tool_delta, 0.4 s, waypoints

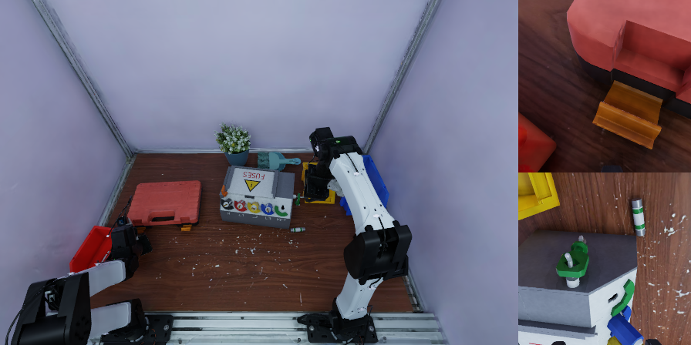R 155 653 459, -14 98 16, -15 13 -98, 46. L -458 858 391, -31 69 65, 89 -1 45, 0. Camera 877, -1 77 64, 100 1 0

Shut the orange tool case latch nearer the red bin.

R500500500500500500501 L505504511500502499500
